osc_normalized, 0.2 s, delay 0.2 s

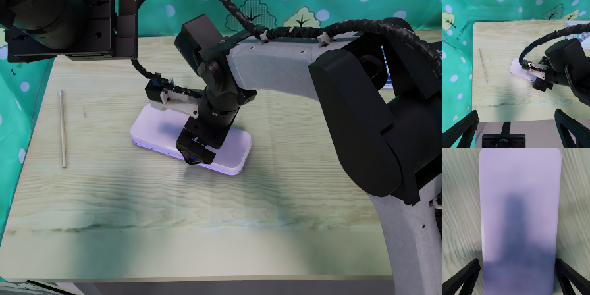R 342 76 29, 11 32 -94, 94 -34 0, 93. L 274 176 313, 48 -1 -88, 1 -100 2, 93. Camera -109 -3 690, 55 6 -84, 3 -100 -4

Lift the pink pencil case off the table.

[-0.003, 0.003, -0.003, 0.000, 0.000, 0.000, -0.69, 0.000, 0.000, 0.000, 0.000, 0.000, 0.000, -1.00]
